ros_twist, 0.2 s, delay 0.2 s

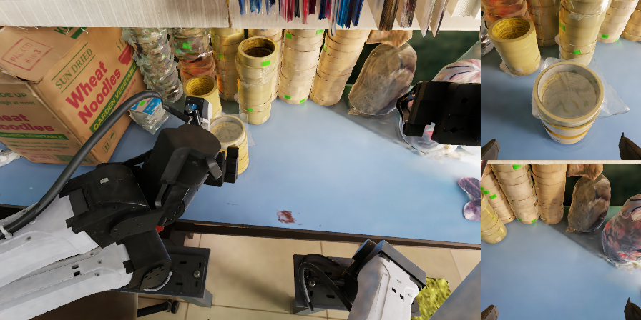R 191 -245 304, 83 0 -56, 0 -100 -1, 92. L 212 97 161, 87 -12 -49, -13 -99 0, 92. Camera -82 -5 552, 56 8 -83, 8 -100 -4

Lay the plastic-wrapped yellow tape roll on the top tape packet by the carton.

right_twist: {linear: {x: 0.000, y: 0.000, z: 0.000}, angular: {x: 0.00, y: 0.00, z: 0.00}}
right_gripper: {position: 0.092}
left_twist: {linear: {x: 0.015, y: -0.018, z: -0.024}, angular: {x: 0.00, y: 0.00, z: 0.00}}
left_gripper: {position: 0.092}
